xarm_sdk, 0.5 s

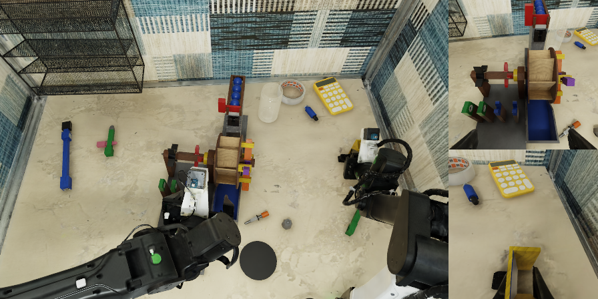R 420 -439 53, 85 -16 -51, -14 -99 8, 21. L 251 -6 204, 81 -14 -56, -17 -99 0, 94. Camera 19 -46 827, 49 -2 -87, -5 -100 -1
right.set_servo_cartesian([419.9, -439.3, 53.4, 171.6, -59.0, -0.8])
right.set_gripper_position(189)
left.set_servo_cartesian([251.4, -5.8, 204.1, -179.6, -55.7, -10.2])
left.set_gripper_position(848)

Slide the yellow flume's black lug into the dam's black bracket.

right.set_servo_cartesian([404.0, -420.8, 96.2, 156.7, -47.8, 20.3])
right.set_gripper_position(0)
left.set_servo_cartesian([251.6, -5.6, 204.2, -179.7, -55.6, -10.2])
left.set_gripper_position(850)
